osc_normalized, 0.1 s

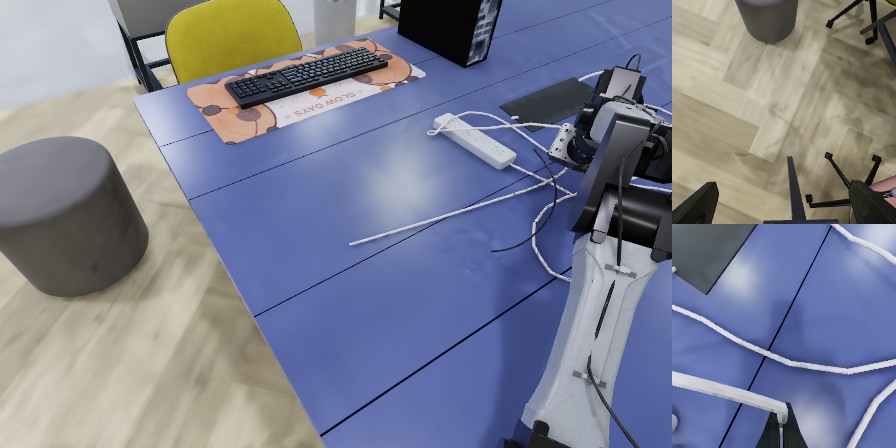R 517 -804 42, 51 -40 -76, -70 -71 -8, 4. L 272 442 323, 47 0 -88, -2 -100 0, 92. Camera -26 -204 565, 66 -14 -74, -21 -98 0

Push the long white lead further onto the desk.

[-0.003, -0.004, -0.003, 0.000, -0.001, -0.008, 0.03, 0.000, 0.000, 0.000, 0.000, 0.000, 0.000, -1.00]
